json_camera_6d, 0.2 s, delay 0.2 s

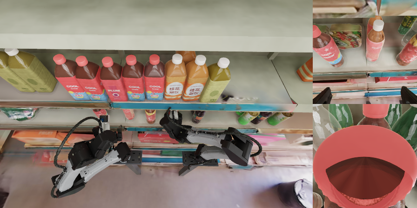R 100 54 947, 3 -57 82, 100 1 -3, 63. L -232 119 785, 5 -45 89, 100 3 -4, 93. Camera 1297, 0 -51 -86
{"right": {"position": [0.100, 0.054, 0.947], "rotation": [-0.009, -0.820, -0.572, 1.000, 0.007, -0.026], "gripper": 0.063}, "left": {"position": [-0.232, 0.119, 0.785], "rotation": [0.009, -0.894, -0.449, 0.999, 0.029, -0.038], "gripper": 0.093}}

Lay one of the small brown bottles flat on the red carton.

{"right": {"position": [0.100, 0.051, 0.944], "rotation": [0.001, -0.814, -0.581, 1.000, 0.016, -0.022], "gripper": 0.023}, "left": {"position": [-0.232, 0.119, 0.785], "rotation": [0.009, -0.894, -0.449, 0.999, 0.029, -0.038], "gripper": 0.093}}
